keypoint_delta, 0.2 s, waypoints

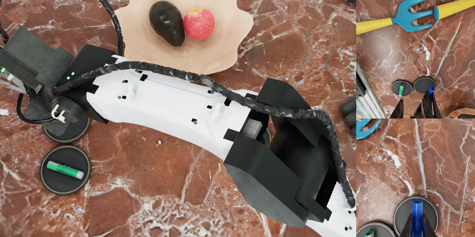R -222 660 276, -46 86 24, 47 0 88, 14. L -338 553 245, 3 100 -4, 10 4 99, 23. Camera 718, -1 94 35, 100 1 0

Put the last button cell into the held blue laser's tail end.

R504517496522511496516511484 L500499498496499510496501501
